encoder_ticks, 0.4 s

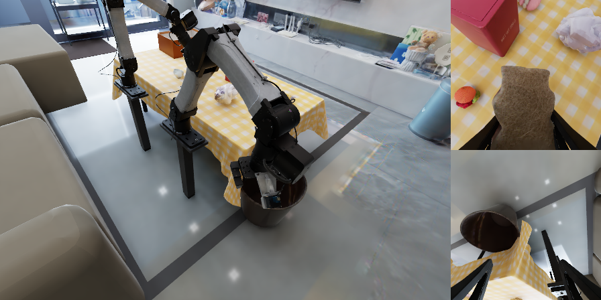R joints -92 120 94 -71 -4 26, -4 -597 62, 7 13 -99, -87 49 0, 94. L joints -7 90 58 -34 26 41, 340 112 114, 31 -48 -82, -82 -58 3, 62. Camera -350 -814 553, 52 51 -68, 74 -68 5
996,3418,3118,1236,2005,2347,94,1967,3070,2712,1658,2348,2514,62

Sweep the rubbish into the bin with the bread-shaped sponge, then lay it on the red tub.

996,3418,3118,1236,2005,2347,95,1920,3169,2849,1528,2448,2746,48
